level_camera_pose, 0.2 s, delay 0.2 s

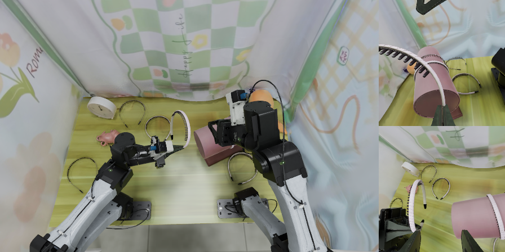R 72 600 311, -51 60 62, 86 41 31, 47. L -45 706 278, 96 15 25, 21 24 -95, 3. Camera 954, -2 89 45, 100 2 0
R518650328449560562586541531047 L489676319596515525521524405003

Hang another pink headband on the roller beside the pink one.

R518650328449560562586541531048 L489675319596515524520525405000
